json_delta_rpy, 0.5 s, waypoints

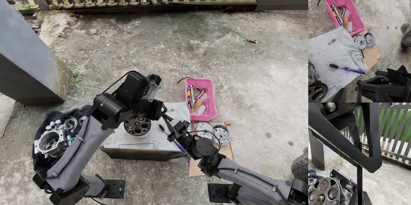R 275 19 528, 73 67 8, 66 -74 15, 7. L 293 41 573, 30 -59 -75, -49 -77 41, 41. Camera 50 47 1106, 45 3 -89, 3 -100 -2

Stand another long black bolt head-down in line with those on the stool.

{"right": {"grip": 0.00}, "left": {"position": {"x": 2.0, "y": -0.9, "z": 0.1}, "rotation": {"roll": -0.2, "pitch": -0.2, "yaw": 0.1}}}
